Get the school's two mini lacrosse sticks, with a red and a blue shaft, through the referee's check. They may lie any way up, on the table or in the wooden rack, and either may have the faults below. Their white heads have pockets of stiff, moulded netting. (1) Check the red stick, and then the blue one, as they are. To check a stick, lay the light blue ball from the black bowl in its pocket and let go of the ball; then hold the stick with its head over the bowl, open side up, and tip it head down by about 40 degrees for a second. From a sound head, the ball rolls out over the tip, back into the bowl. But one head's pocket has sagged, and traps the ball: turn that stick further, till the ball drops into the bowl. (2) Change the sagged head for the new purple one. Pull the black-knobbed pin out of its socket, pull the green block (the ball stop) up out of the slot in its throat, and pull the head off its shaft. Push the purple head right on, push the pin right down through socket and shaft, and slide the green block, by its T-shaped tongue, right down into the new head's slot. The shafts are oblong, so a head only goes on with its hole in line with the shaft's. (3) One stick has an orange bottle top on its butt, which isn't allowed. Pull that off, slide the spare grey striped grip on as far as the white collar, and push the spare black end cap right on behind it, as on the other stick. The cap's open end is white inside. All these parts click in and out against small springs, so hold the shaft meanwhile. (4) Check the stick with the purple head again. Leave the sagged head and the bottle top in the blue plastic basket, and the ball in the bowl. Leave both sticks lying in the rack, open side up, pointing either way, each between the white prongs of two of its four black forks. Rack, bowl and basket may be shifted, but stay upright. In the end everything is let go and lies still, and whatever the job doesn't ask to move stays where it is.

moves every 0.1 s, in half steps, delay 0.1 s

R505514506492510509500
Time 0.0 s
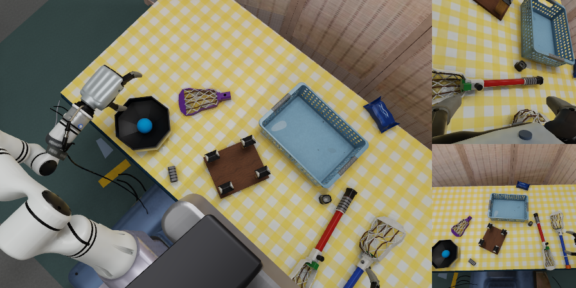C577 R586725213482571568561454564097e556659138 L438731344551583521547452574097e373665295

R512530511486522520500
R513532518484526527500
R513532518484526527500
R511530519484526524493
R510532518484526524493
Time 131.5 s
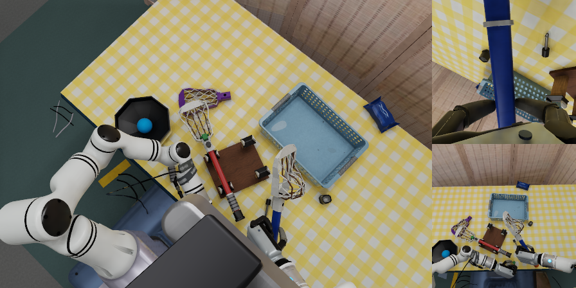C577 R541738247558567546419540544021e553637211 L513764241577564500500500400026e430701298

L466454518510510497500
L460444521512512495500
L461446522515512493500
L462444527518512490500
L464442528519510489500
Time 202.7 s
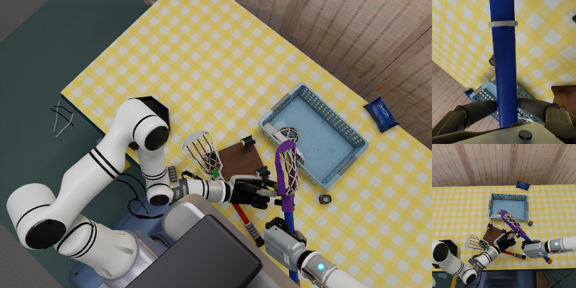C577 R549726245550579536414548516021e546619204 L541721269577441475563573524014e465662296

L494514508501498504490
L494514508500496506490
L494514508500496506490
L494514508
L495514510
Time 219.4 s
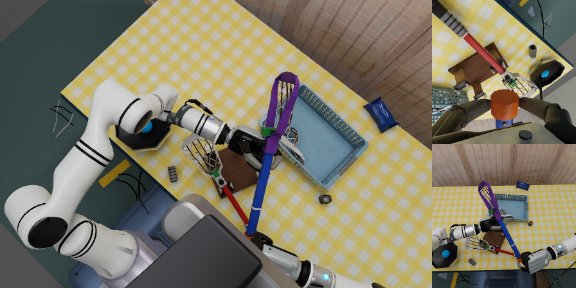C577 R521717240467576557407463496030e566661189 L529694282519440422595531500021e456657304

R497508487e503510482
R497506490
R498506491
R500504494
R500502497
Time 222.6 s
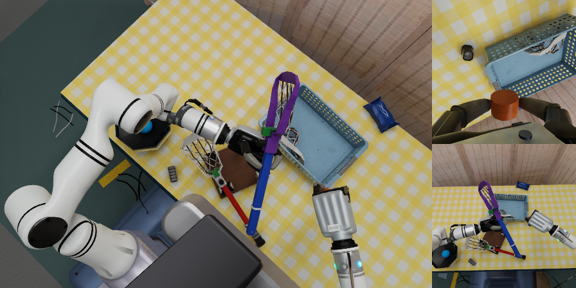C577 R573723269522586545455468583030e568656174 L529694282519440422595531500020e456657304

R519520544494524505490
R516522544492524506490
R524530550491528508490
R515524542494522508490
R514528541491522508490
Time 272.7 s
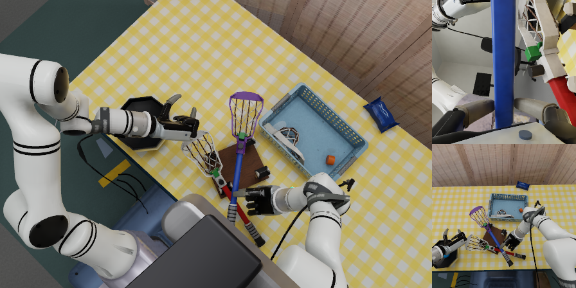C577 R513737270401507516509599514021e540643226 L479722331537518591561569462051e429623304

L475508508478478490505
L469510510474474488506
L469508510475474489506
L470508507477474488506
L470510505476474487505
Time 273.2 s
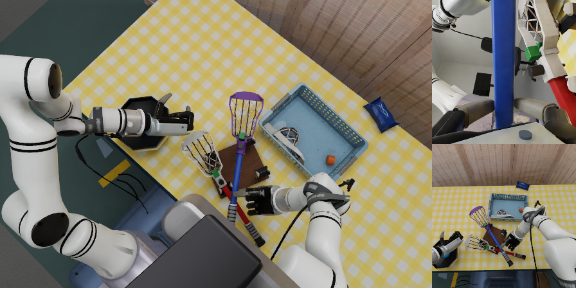C577 R513737270401507516509599514021e540643226 L473725332521534592574556463055e425625306

L470512502474472488507
L472512501474474488506
L472512498474474488506
L472512498474476488505
L473514496473474486507
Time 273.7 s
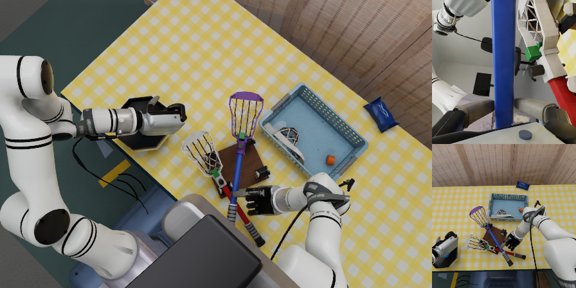C577 R513737270401507516509599514021e540643226 L466728332504554584588539471059e420628308

L473514496474476488506
L474516494474476488505
L474514494474476488500
L475516495474474488500
L475518495476476487500
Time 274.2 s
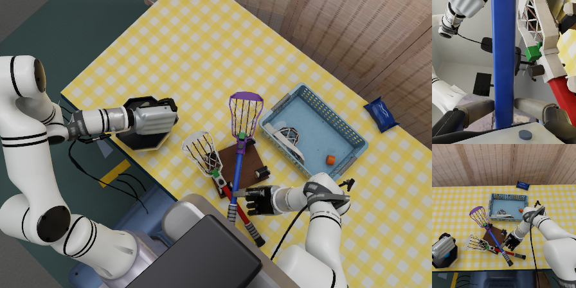C577 R513737270401507516509599514021e540643226 L459732331493574567596522485063e415631309

L475520495473476486500
L475522495474476488500
L476522497476476487500
L475524495473474486500
L473526499474474488500
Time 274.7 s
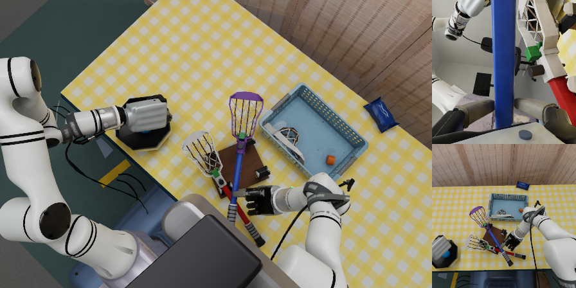C577 R513737270401507516509599514021e540643226 L453737329490589545600509504063e411637311

L474528501474474488500
L472532501474474488500
L472534501477474488500
L473538502477474488500
L471540503477472488500
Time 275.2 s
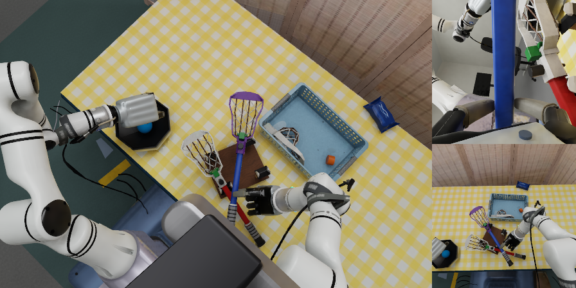C577 R513737270401507516509599514021e540643226 L447745329493598520597501526063e406644312

L471542503478474490500
L476540502479478491500
L481534503486482493500
L487528500492490496500
L495524497496494498500
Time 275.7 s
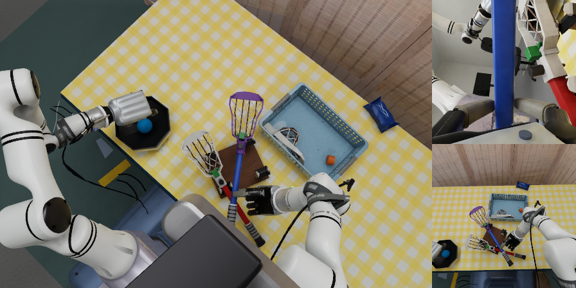C577 R513737270401507516509599514021e540643226 L441754330499600503590499545063e402652313

L499520498497498500500
L500518497
L497516500499498498500
L499518498
L497516500497498500500
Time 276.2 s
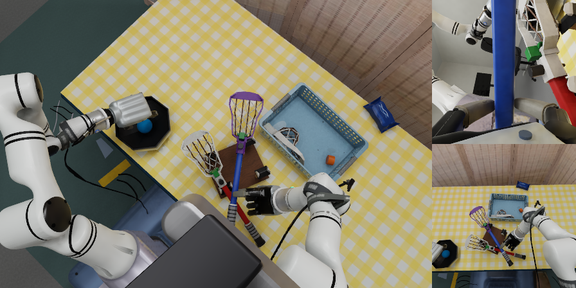C577 R513737270401507516509599514021e540643226 L441758329500600501588499547063e401657313

L500512500
L497506500
hold
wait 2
L500518500
L500530500
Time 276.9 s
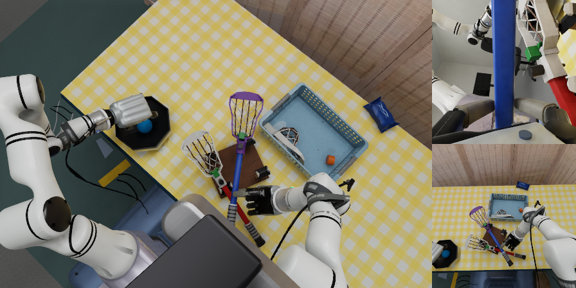C577 R513737270401507516509599514021e540643226 L441760330501600500588500547063e401659313

L500528497
L500522500500498500500
L498520501
L500518500
L500516500
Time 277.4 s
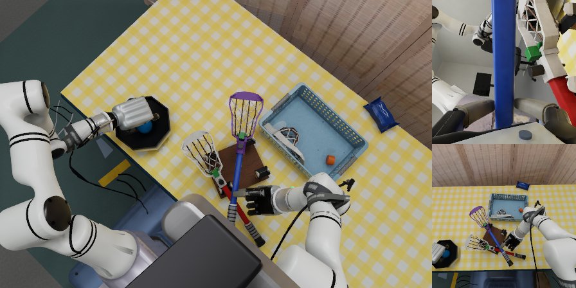C577 R513737270401507516509599514021e540643226 L441766330501600500588500548063e401664312

L500510500
L499512498
L500514500
L500514500
L498508501500498500460
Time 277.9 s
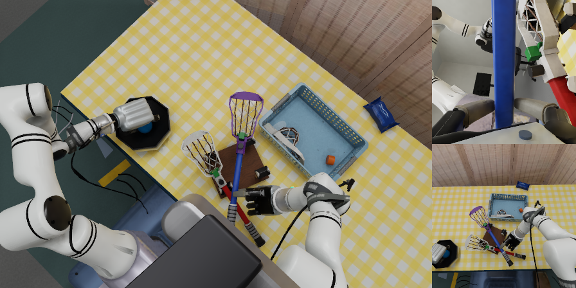C577 R513737270401507516509599514021e540643226 L441769330501600500588500548063e401667312

L500504500500498500460
L500502500500500500460
L502502499500500500465
L502500499500500500465
L500500497500500500465
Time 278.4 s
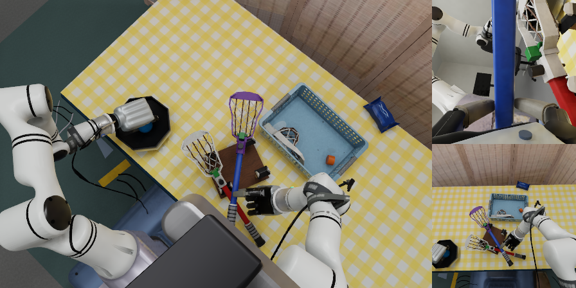C577 R513737270401507516509599514021e540643226 L441770330501600500588500548039e401668312

hold
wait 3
L500470500
L500442500
L514414507499500498490
L525404505499498498490
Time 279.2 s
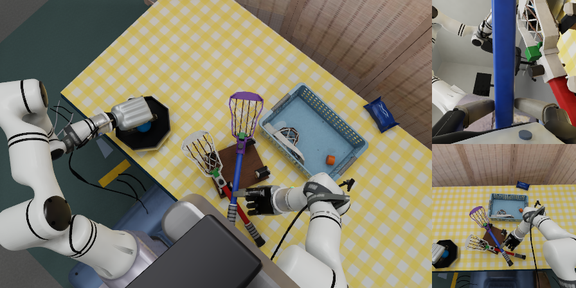C577 R513737270401507516509599514021e540643226 L441763329501600499587500549039e401661312

L555412506493492498490
L576430506489486499490
L583446508490488498490
L575458508492490496490
L566466507492488496490
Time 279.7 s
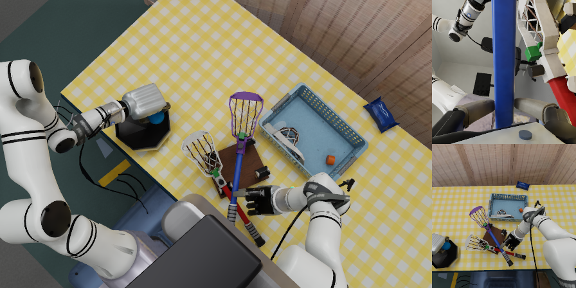C577 R513737270401507516509599514021e540643226 L455745330503600492583502556039e409641312

L569466507492488496490
L569466507490490498490
L569464507490490498490
L568462506493490498490
L568462500492490496490
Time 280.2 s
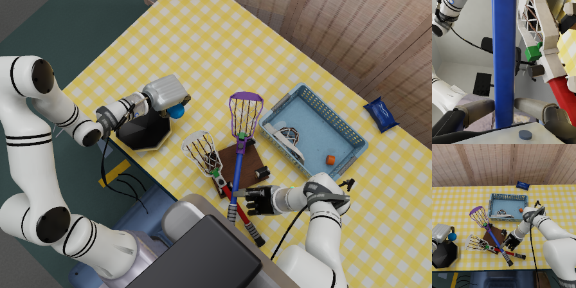C577 R513737270401507516509599514021e540643226 L472737332506599485576505564039e419631309

L568462500492492496490
L579452491489488496490
L588440483489484496490
L594432472488486495490
L592432469486484496490
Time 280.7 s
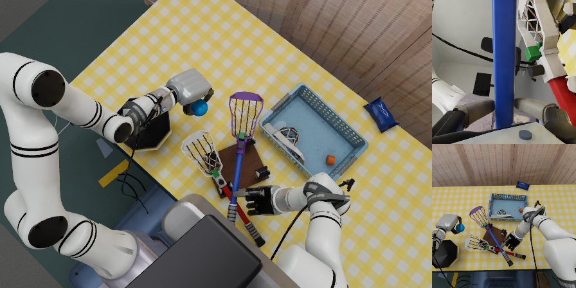C577 R513737270401507516509599514021e540643226 L490726330510597477569510572039e430620301

L594434475486484496490
L598434480486484493490
L588446486486486493490
L578460486488488495490e564480427
L560470491490490498490e561488430
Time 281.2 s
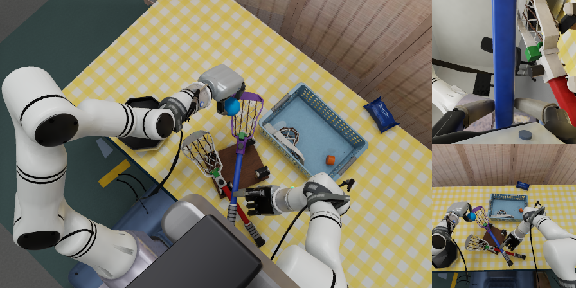C577 R513737270401507516509599514021e540643226 L511712326518593468558517579039e443610286

L546502492494494500490
L537532495495494497490
L516532497
L504530502
L501530504
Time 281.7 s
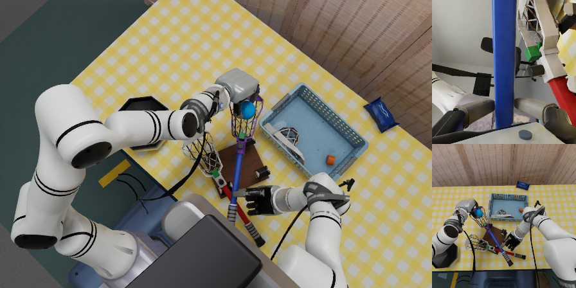C577 R513737270401507516509599514021e540643226 L520714325520591464555520581039e453613280

L499530498
L500524500
L501522502
L500520500
L501516502
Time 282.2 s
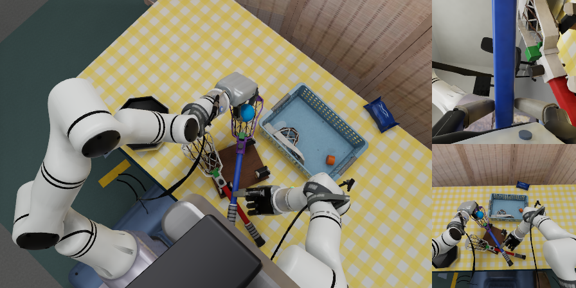C577 R513737270401507516509599514021e540643226 L520721325520591464555520581039e454617285

L501510502
L500510500
L501510502
L500514500
L501510502
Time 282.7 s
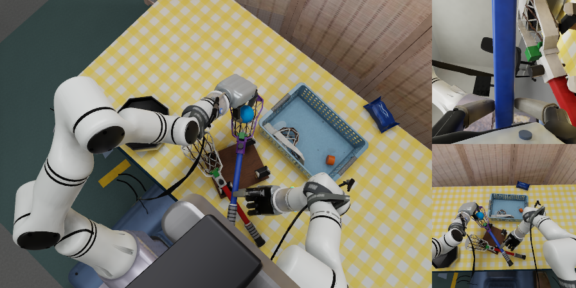C577 R513737270401507516509599514021e540643226 L520724325520591464555520581039e455619287

L501504502
hold
hold
hold
L503500500500500500528
L500500500500500500528
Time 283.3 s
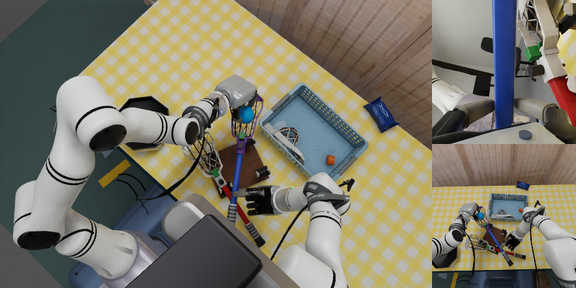C577 R513737270401507516509599514021e540643226 L520725325520591465555520581039e456620287

L500500500500500500524
L500500500500500500507
hold
hold
hold
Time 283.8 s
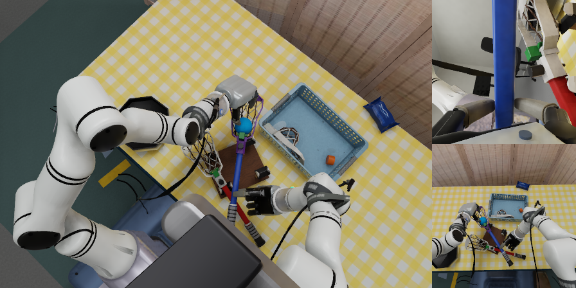C577 R513737270401507516509599514021e540643226 L520725325520591465555520581056e455619287

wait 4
R504490499498510510490 L499470498
R508480501494520521490 L500440497
R507484502496514517490 L504450499
R505484503496514517490 L510464484503516500500
R504478502495518522490 L514466470507532502500
R508476501494522526490 L523470465510538502500
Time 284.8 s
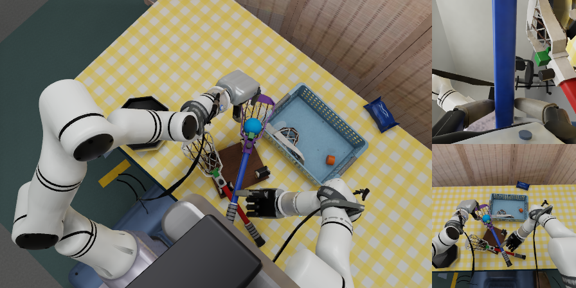C577 R514733271404494528497599510021e545647223 L521715323517592465560518578056e452614283

R508476501494524526490 L520488465508538504500
R506476500494524526490 L517498465508536504496
R508474501494522526490 L520496468508536504500
R506482500496512517490 L519498463508538504500
R501494502500504506490 L517500462507538502500
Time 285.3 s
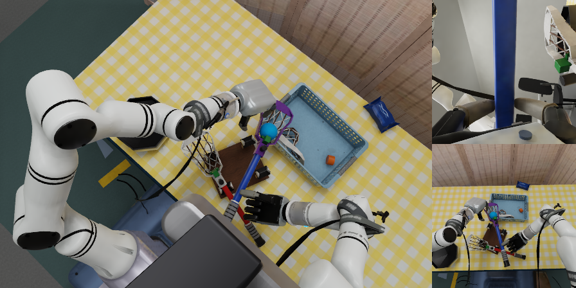C577 R516727271414477546477597506021e551652219 L526712315503595470582515555056e447613287

L515502461507538502493
L513502463507538502493
L512502458507538502493
L509502458507538502500
L508504457505538503495
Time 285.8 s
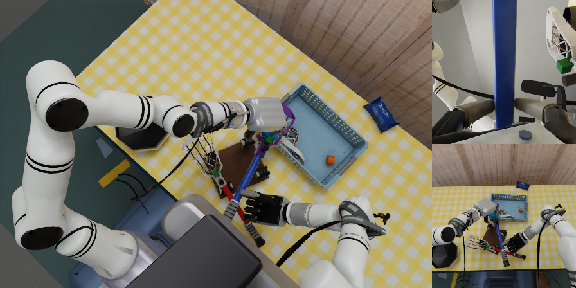C577 R516727271415476547476597506021e551653218 L530712305492597478596514525049e443617294

L507508455504538502500
L502510456505538503495
L500510460505536503500
L499508464505538503500
L497508466507538505500
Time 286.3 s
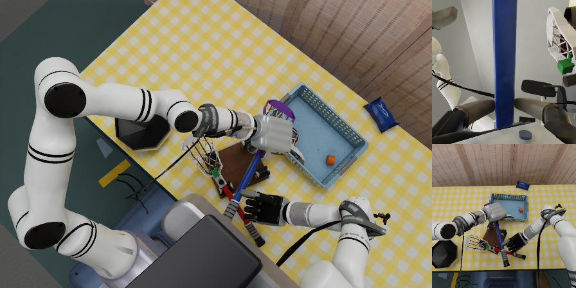C577 R516727271415476547476597506021e551653218 L531714294484598488599515493041e441623300

L493508470508536504500
L490510472508536504500
L485514476508536506500
L486516478508536506500
L490510485505522503500
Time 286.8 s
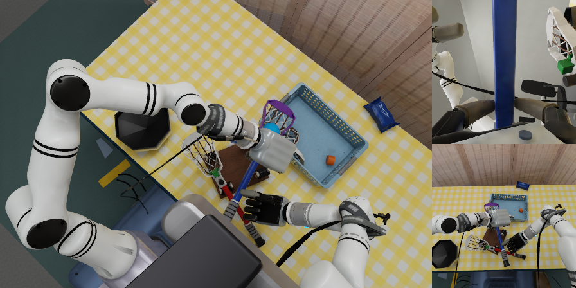C577 R516727271415476547476597506021e551653218 L529716288479598502591521463041e440629304

L492512491501510502500
L495516497
L492518496501504502500
L493516498501506502500
L496516498e498520510
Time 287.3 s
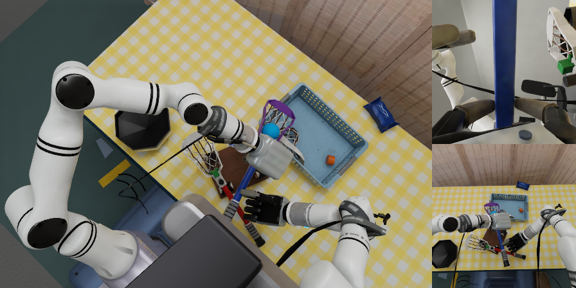C577 R516727271415476547476597506021e551653218 L528719286478597506587523456041e441632305

L495516497500504500500
L496514498
L497508497
hold
hold
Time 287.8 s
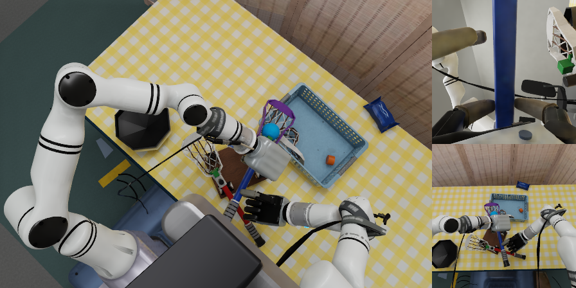C577 R516727271415476547476597506021e551653218 L527722286478597507586523454041e441635307

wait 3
L496512501501502502500
L494520502
L494522502
L495518504498500501500
L497512503
L497510503
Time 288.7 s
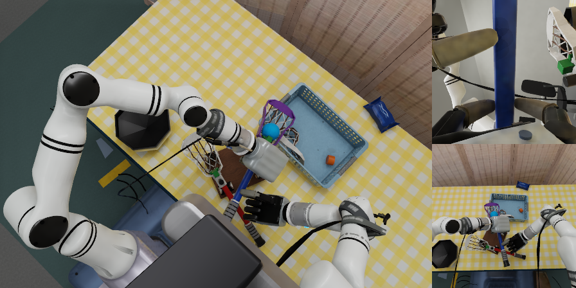C577 R516727271415476547476597506021e551653218 L526726286477597508585524453041e441637308

L497512500
L496516501500500503500
L496512501
L497506503501500502462
L500502500500500500462
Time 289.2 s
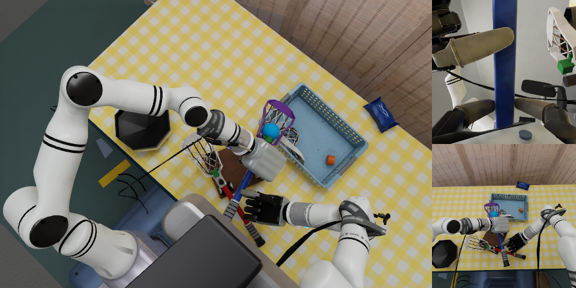C577 R516727271415476547476597506021e551653218 L525729287476597507585524453029e441639308

L500502500500500500488
L500502500500500500488
L500500500500500500488
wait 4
R500500500500500500522
R500500500500500500522
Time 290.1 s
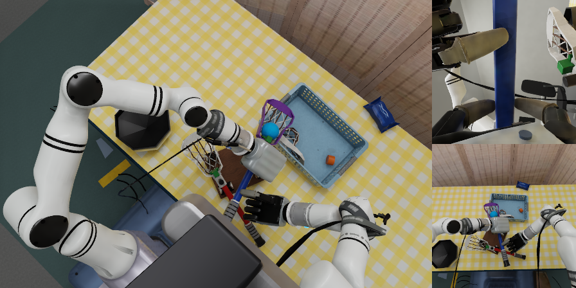C577 R516727271415476547476597506021e551653218 L525729287476597507585524453016e441639308

R500500500500500500516
R500502497500500500505
hold
hold
hold
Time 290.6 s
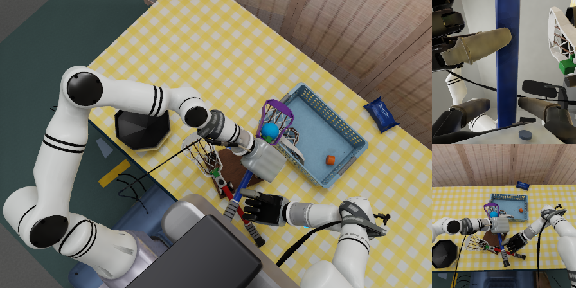C577 R516726271415475547475597507032e552653218 L525729287476597507585524453016e441639308

R518506490 L472492508500498497490
R534510482 L445486515502498496490
R525510484 L456490516
R521512485499500498500 L456490516502496496490
R523512483500502497500 L443486517502498493490
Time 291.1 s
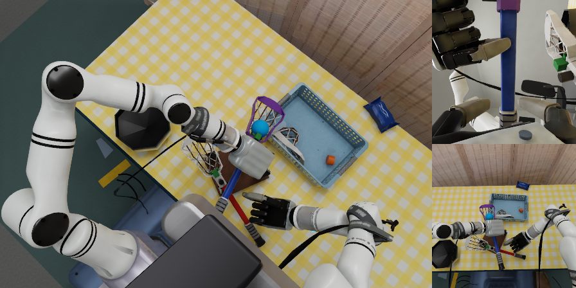C577 R521728269415475547476597507032e553655216 L517727288478597508586523454016e432637310

R530516480 L432488521502496493490
R524516482502504496500 L432492521505496493490
R518516484503504495500 L430498520507496496490
R517516486502504493500 L427500520507496496490
R513510491 L456500513
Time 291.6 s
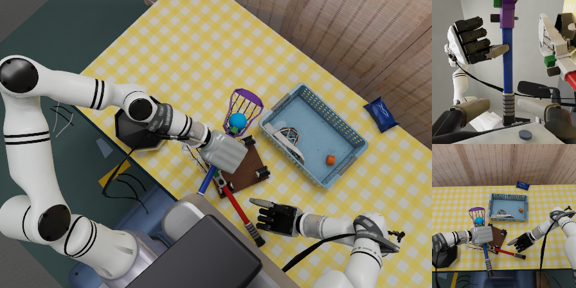C577 R526731265416477549480597510032e556655213 L500726293483598512587521456016e414635310

R506504495 L455506512504498499490
L444510514510500499490
L426516515511498501490
L454510510507498499490
L455512509504498499490
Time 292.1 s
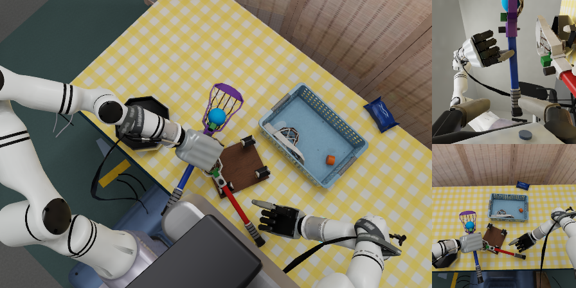C577 R527732264416479549481598510032e556654212 L486728295484597519588523457016e400635307

L444516508507500499490
L427524507507498502490
L453516503
L454516502503498500490e449522477
L444520503506500498490
